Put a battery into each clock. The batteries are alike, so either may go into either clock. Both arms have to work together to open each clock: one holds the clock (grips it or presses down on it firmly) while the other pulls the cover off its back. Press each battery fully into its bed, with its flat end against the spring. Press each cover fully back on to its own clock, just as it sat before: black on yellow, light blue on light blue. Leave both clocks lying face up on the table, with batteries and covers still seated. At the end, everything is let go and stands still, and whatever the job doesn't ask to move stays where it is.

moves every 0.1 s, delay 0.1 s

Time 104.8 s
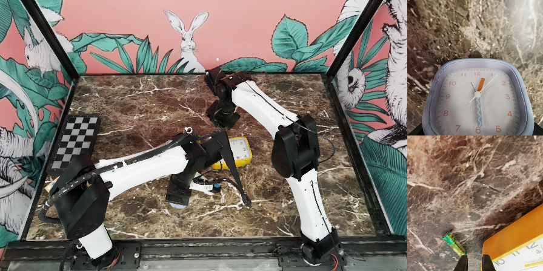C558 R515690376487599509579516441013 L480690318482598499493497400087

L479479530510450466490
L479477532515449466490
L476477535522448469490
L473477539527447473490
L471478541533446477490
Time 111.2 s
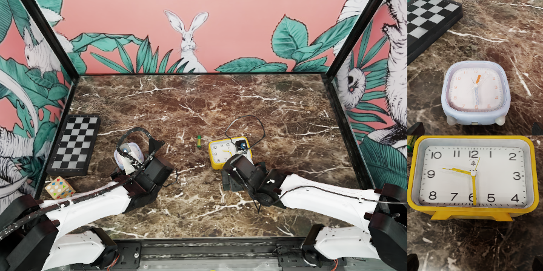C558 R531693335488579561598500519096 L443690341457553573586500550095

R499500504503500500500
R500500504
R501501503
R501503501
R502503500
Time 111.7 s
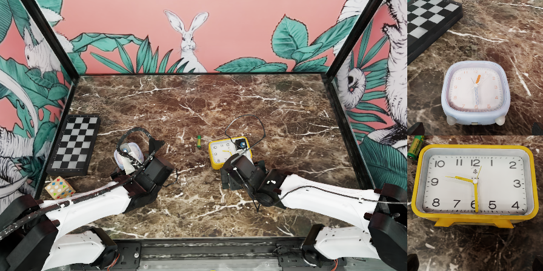C558 R530692336487577563598501519096 L443689341457553573586500550095

R501503500
R501502499
R501502500
R501502499
R500502499
R501502500
R501502500
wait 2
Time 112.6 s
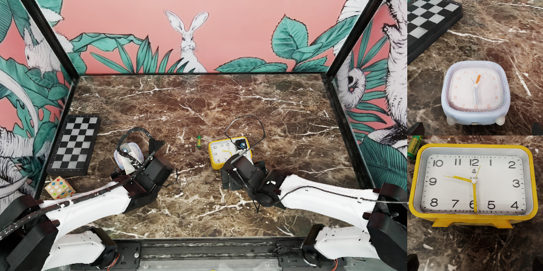C558 R530693336487576563598500519096 L443689341457553573586500550095

hold
R495502503501499503500
R490503506503497506500
R489515505504495506500
R488524504504494506500
R492524507501496503500
R494515511500499502500
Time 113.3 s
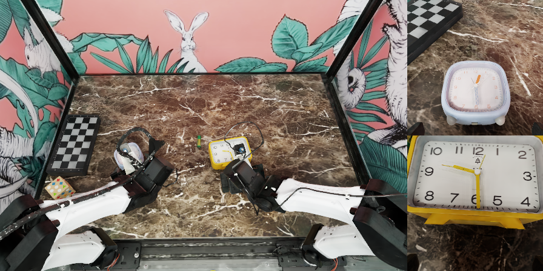C558 R530701336485576564597500523096 L443689341457553573586500550095

R492502514500501503500
R492497511
R490494508501500503500
R489492507501499504500
R489492506501499504500
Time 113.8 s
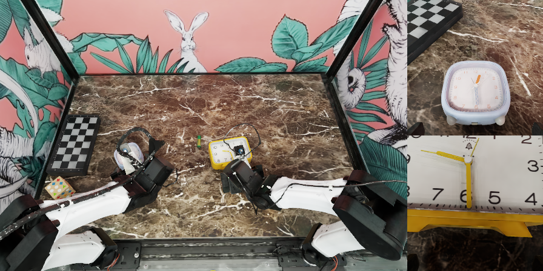C558 R531705338488577562598498521096 L443689341457553573586500550095

R490492506501499504500
R491492505501499504500
R492493505501499503500
R495496503
R498498501
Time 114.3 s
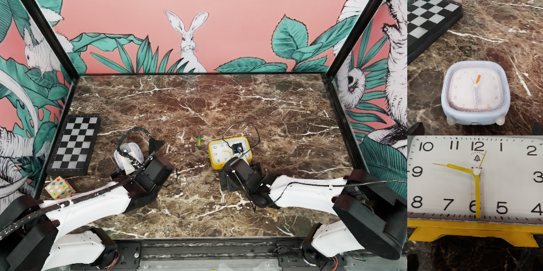C558 R529704339485576563598501522096 L443689341457553573586500550095

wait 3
R500500501
R500501502
R499501505500501500500
R499502507500502499500
R498501509
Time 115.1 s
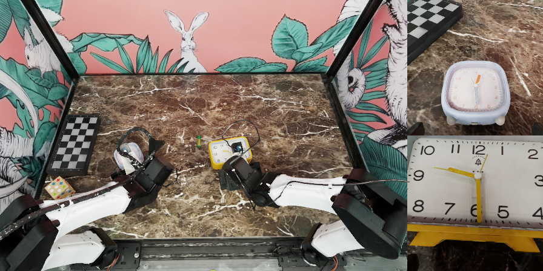C558 R529704340485576563598501522096 L443689341457553573586500550096

R498501510500503499500
R499501508
R499501506
R502501502
R502501501
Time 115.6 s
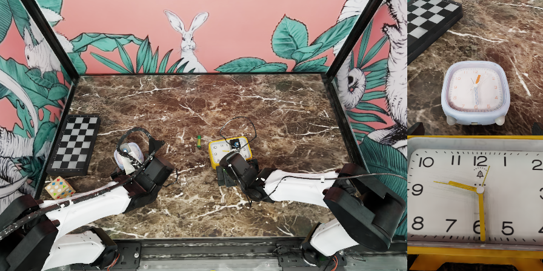C558 R528704343486577563598501520096 L443689341457553573586500550096

R502501501
R502501501
R502500501
hold
R502499501500501500474
R502500501500501500474
R501500500500501500484
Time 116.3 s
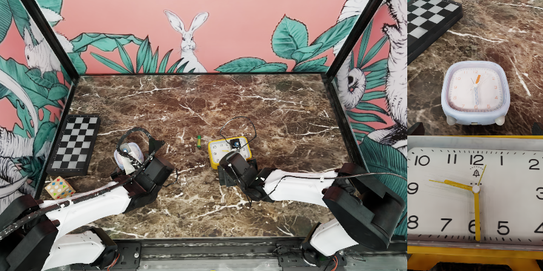C558 R528704343487577563598500520087 L443689341457553573586500550096

R500500500500500500484
R500500500500500500484
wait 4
R504500497498501498490
R507499495497501497490
R507492491495502496490
R508486487493503496490
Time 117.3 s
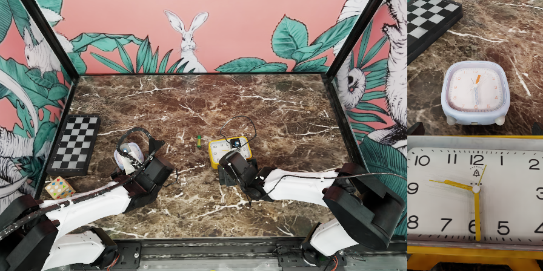C558 R528704343488577562598500519087 L443689341457553573586500550096

R507483477485508495490
R505483470479513495490
R496480466474517496490
R493481463471519497490
R493484459465523498490
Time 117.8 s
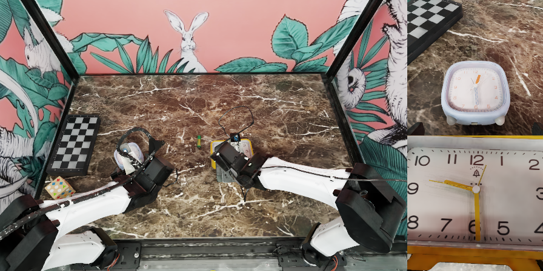C558 R526695338498588548600499506087 L443689341457553573586500550096

R495483455461527498490
R490478454456531502490
R485473454453534506490
R482472458451535512490
R482472462451536516490
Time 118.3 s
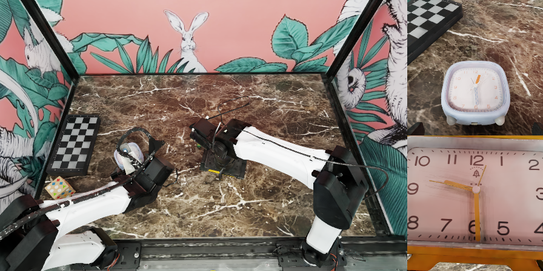C558 R516685331499600507596503472087 L443689341457553573586500550096

R479475470454534524490
R473477477458533531490
R478480478461531534490
R482482477464529536490
R492485473470524532490
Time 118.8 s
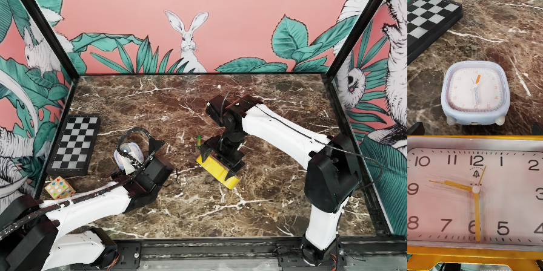C558 R510681328464589470572505430087 L443689341457553573586500550096

R496480474477521530490
R498483478485514522490
R499487480488509515490
R496487485492504511490
R496487487494501509490
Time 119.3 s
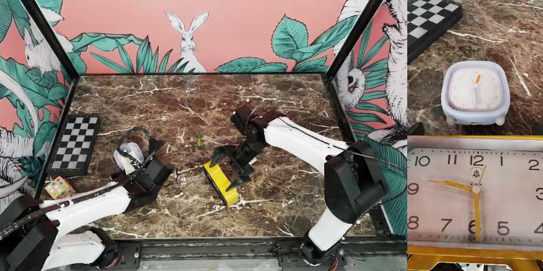C558 R513681323440571465551501414087 L443689341457553573586500550096

R496487487495500507490
R497487487495499507490
R496489488496499507490
R495491490497499508490
R495497491498499507490
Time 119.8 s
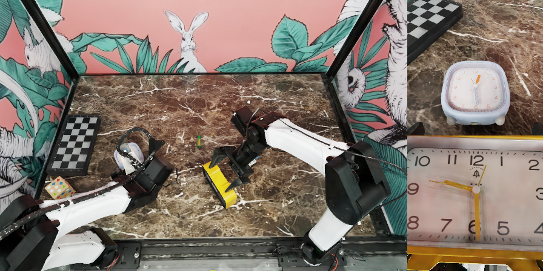C558 R512681322438570465550501414087 L443689341457553573586500550096

R496501493498499507490
R498503491497499505490
R500504490496499503490
R501504491496499501490
R502504491497499500490
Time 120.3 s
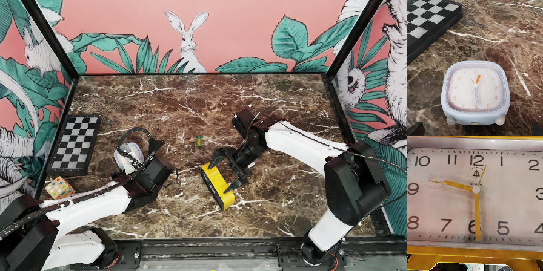C558 R511682321434566464550502413087 L443689341457553573586500550096

R502504492497499500514
R502504492497499500510
R502504492497499500509
R502503493
R502503493
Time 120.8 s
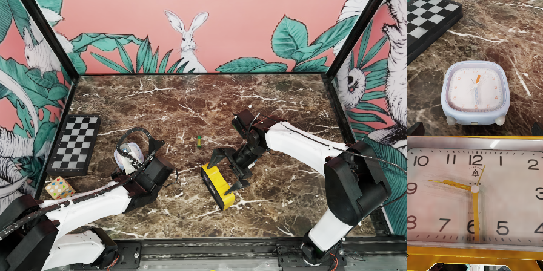C558 R511682321434565464550502413096 L443689341457553573586500550096

R503503495
R502502496
R503502498
R502502498
R502502499
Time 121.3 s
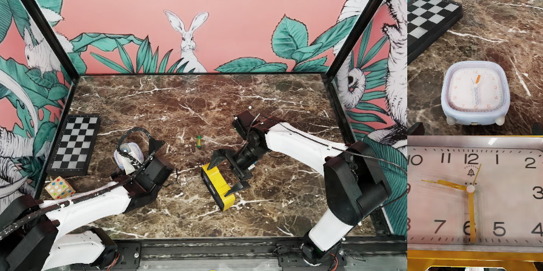C558 R511682320433564462550501413096 L443689341457553573586500550096

R502502499
R502502500
R501502500
hold
hold
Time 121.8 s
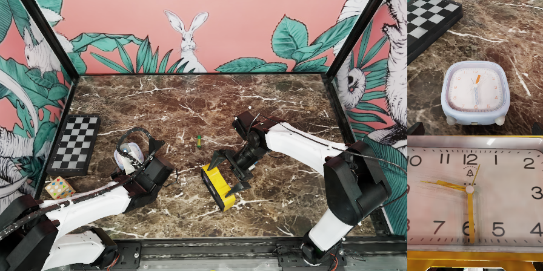C558 R512682320434564462550500414096 L443689341457553573586500550096

R503498498 L499498495495501502500
R505494495 L498495489490503504500
R506481494498500498500 L515477485487513502500
R505467494497500498500 L531463482485522499500
R499462500499501500500 L563456480488538493500
R493460507502501503500 L584459478490550489500
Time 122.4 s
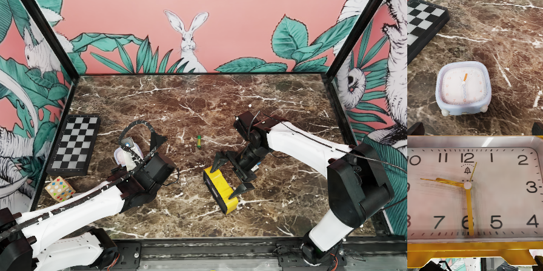C558 R514680318437567460551497414096 L451679339470558576593499538096

R493470506502501504500 L595470471494560492500
R494479505500501504500 L598473469499565493500
R506489506501502498500 L600471468508567493500
R516493511504503494500 L600466468515568491500
R533493527509508489500 L595470467523566490500
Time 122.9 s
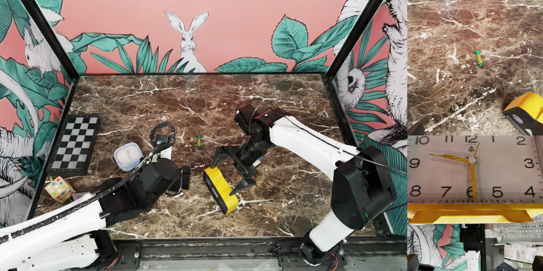C558 R515675319439569461551496414096 L485665329534559573594488467096

R547492540512511486500 L589477467527563490500
R556489552515514484500 L569503474524549493500
R560488556516515482500 L551521482519536495500
R557488555515514482500 L527531488511521498500
R554488554513514483500 L512530493506511500500
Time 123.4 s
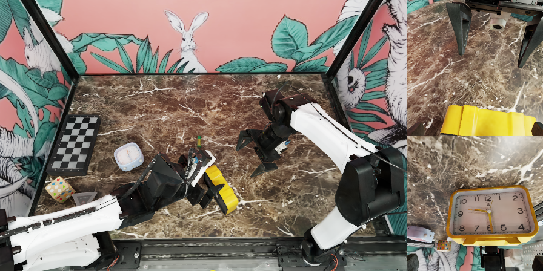C558 R535675336450585481535500406096 L509670321573546550558497418096

R536489543510511490500 L507511497504506497500
R521492534506508496500 L506500499503504496500
R506495520503504499500 L506495499502504496500
R498494513502502501500 L505497498502504496500
R496494509502501502500 L504499498501503497500
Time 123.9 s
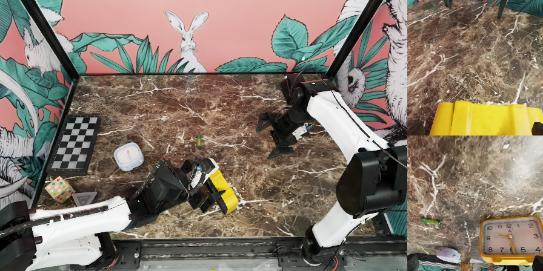C558 R549673349460591495524505403096 L510675320575545548554500416096

R495493508502501503500 L503499498501503497500
R495493509502501503500 L502501498
R495493508502502503500 L501502499
R496495507502502502500 L501502499
R497497504
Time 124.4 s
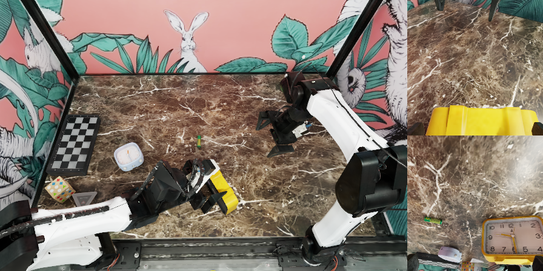C558 R549672350460591496524507403096 L512674319578543546551499414096

R497498504
R497498504
R497499503
R498500501
hold
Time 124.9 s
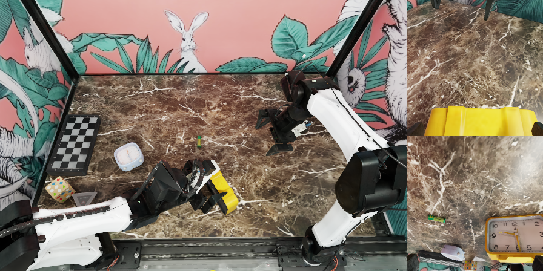C558 R548671351458591498523508403096 L512675319578542545550499414096

hold
hold
hold
L504498501501500498500
L509495502503500496500
L514500503504500495500
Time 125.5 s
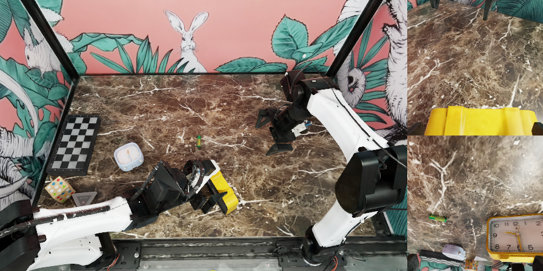C558 R548671351458591498522508403096 L512675319579542545550499414096

L518505503504501495500
L514511501502501497500
L511511498501502499500
L507502497
L506497498
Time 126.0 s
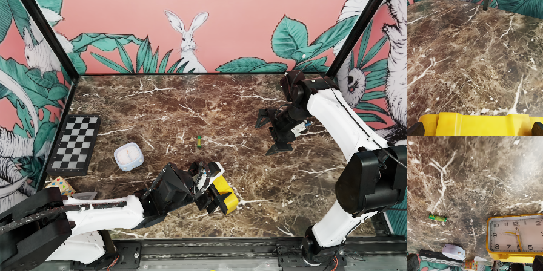C558 R548671351458591498522508403096 L516681321579542545550499414096

L505495497
L504497497
L504498496
L504499496
L503499497
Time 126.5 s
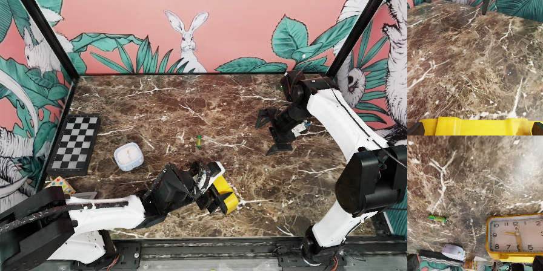C558 R548671351458591498522508403096 L516680321580540545550499413096

L502499499
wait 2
L500501500
L500502500500499501500
L500506500499499502500
L500510500499499503500
